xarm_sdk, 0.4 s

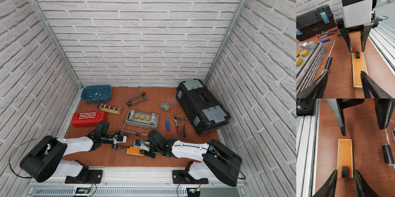R 141 -26 56, 12 68 -72, 99 -14 4, 37. L 184 61 84, 3 -91 -41, -96 9 -27, 62. Camera -123 -59 886, 64 0 -77, 0 -100 1
right.set_servo_cartesian([141.1, -25.8, 56.1, 176.7, -43.6, 84.5])
right.set_gripper_position(363)
left.set_servo_cartesian([183.7, 60.8, 83.8, -146.1, -60.7, -125.8])
left.set_gripper_position(606)

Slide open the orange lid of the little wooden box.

right.set_servo_cartesian([140.9, -25.8, 56.1, 176.8, -43.6, 84.5])
right.set_gripper_position(353)
left.set_servo_cartesian([161.7, 61.5, 65.2, -152.5, -64.4, -122.2])
left.set_gripper_position(609)
